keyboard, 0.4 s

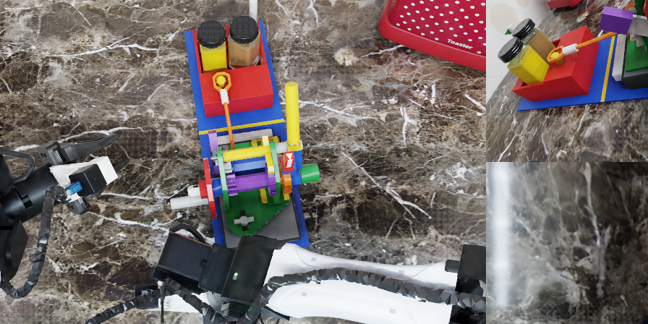R -46 817 105, -23 97 3, -9 -5 99, 4. L -191 741 299, 76 27 59, 37 57 -74, 35. Camera 853, -1 93 36, 100 1 0

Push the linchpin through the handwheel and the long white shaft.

R> d11 r51 w26 i20 q23 l1 x4 L> d30 r19 s25 k21 e2 l1 x1
